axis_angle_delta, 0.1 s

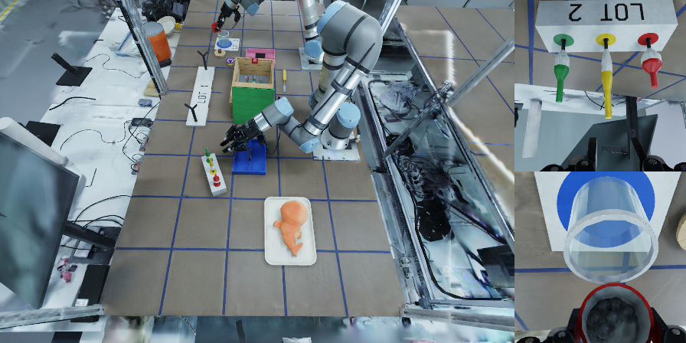R 726 -521 122, 58 1 -82, -1 100 0, 58. L 576 578 224, 81 32 -49, -37 93 0, 33. Camera 455 1131 1014, -2 -48 -87, -100 -1 3

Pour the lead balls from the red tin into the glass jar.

right position: -0.8 0.0 0.0; rotation: -0.01 -1.00 0.00 11.5; gripper: 1.8
left gripper: 3.2
